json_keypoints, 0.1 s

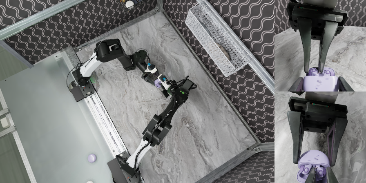R 421 29 90, -12 81 -57, 96 23 13, 15. L 405 55 80, 20 -97 -10, -98 -21 3, 49. Camera 84 -261 1238, 15 26 -95, 87 -50 0
{"right": {"points": [435.2, -68.5, 158.9, 403.6, 24.8, 88.2, 437.4, 33.0, 92.6]}, "left": {"points": [380.5, 172.0, 92.0, 371.2, 47.9, 81.0, 438.8, 62.3, 78.8]}}

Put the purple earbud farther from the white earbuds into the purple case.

{"right": {"points": [435.0, -63.1, 153.1, 404.7, 30.3, 82.4, 434.3, 37.9, 86.5]}, "left": {"points": [380.3, 170.7, 91.5, 391.4, 51.1, 79.9, 416.8, 56.3, 79.2]}}
